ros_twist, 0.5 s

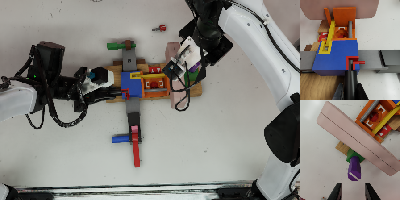R 326 -150 163, 0 -1 -100, 74 68 -1, 34. L 277 63 53, 5 -87 -50, -100 -6 -1, 17. Camera 0 0 854, 31 -5 -95, -3 -100 4

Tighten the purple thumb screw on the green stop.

right_twist: {linear: {x: 0.007, y: 0.002, z: -0.038}, angular: {x: 0.00, y: 0.00, z: 0.00}}
right_gripper: {position: 0.034}
left_twist: {linear: {x: 0.000, y: 0.000, z: 0.000}, angular: {x: -0.01, y: 0.00, z: 0.00}}
left_gripper: {position: 0.000}
